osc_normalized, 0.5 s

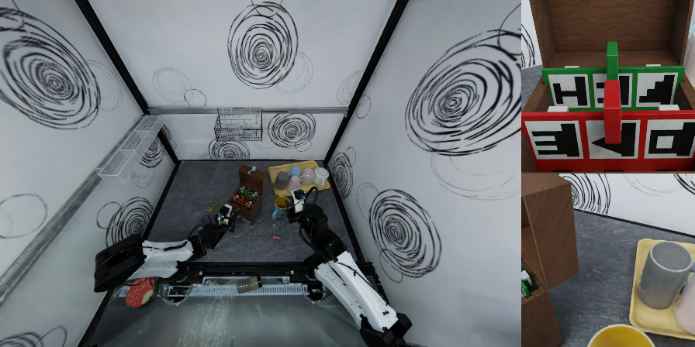R 241 -197 261, 88 35 -31, 37 -93 0, 30. L 245 64 166, 87 -47 -13, -48 -88 -3, 32. Camera -121 -57 892, 64 -1 -77, -1 -100 1

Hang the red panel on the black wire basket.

[0.000, 0.000, 0.000, 0.000, 0.000, 0.000, 0.36, 0.001, -0.003, 0.000, 0.006, -0.005, 0.003, 0.35]
